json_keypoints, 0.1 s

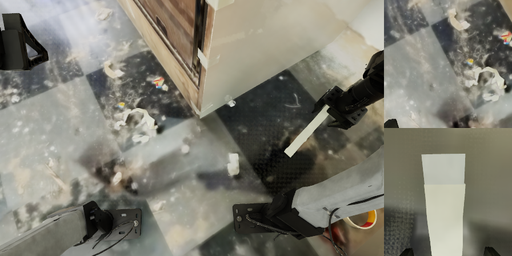R 274 -428 13, 1 0 -100, -76 -65 -1, 58. L 273 266 305, 48 0 -88, 2 -100 2, 92. Camera 55 -3 552, 34 -3 -94, -4 -100 2
{"right": {"points": [272.2, -428.2, 133.4, 303.5, -402.2, 14.0, 244.2, -453.0, 12.9]}, "left": {"points": [216.3, 266.7, 410.3, 274.6, 210.1, 305.7, 272.3, 322.2, 303.8]}}

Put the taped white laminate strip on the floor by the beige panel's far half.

{"right": {"points": [272.8, -424.5, 130.3, 303.8, -397.6, 11.0, 245.5, -449.4, 9.6]}, "left": {"points": [216.3, 266.7, 410.4, 274.7, 210.1, 305.9, 272.4, 322.2, 304.0]}}
